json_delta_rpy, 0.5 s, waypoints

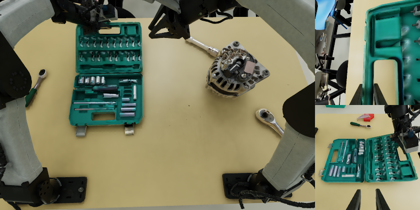R 401 -1 215, -1 81 -59, 100 1 1, 22. L 574 174 71, 40 -57 -72, -89 -4 -46, 17. Camera 67 -3 554, 34 -2 -94, -2 -100 1

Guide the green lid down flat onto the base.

{"right": {"position": {"x": 0.2, "y": -0.2, "z": -0.2}, "rotation": {"roll": -0.2, "pitch": 0.0, "yaw": -0.2}, "grip": 0.23}, "left": {"position": {"x": -22.4, "y": 0.2, "z": 53.3}, "rotation": {"roll": 1.2, "pitch": -12.8, "yaw": -0.7}, "grip": 0.14}}
